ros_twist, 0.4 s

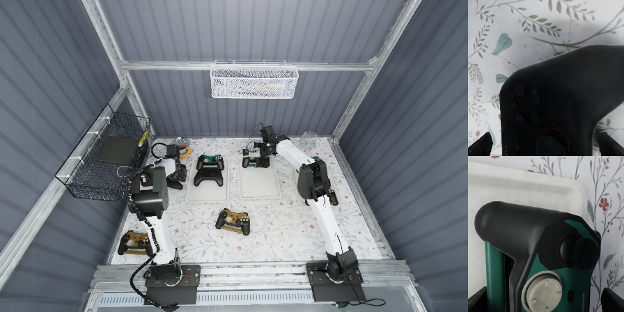R 553 -54 36, 31 38 -87, 94 2 34, 94. L 446 394 33, 35 33 -88, 2 -94 -35, 92. Camera -118 78 867, 64 -1 -77, -2 -100 0

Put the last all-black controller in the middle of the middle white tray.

right_twist: {linear: {x: -0.021, y: -0.022, z: 0.046}, angular: {x: -0.01, y: 0.03, z: 0.00}}
right_gripper: {position: 0.095}
left_twist: {linear: {x: -0.003, y: 0.000, z: 0.005}, angular: {x: -0.01, y: 0.01, z: 0.00}}
left_gripper: {position: 0.032}
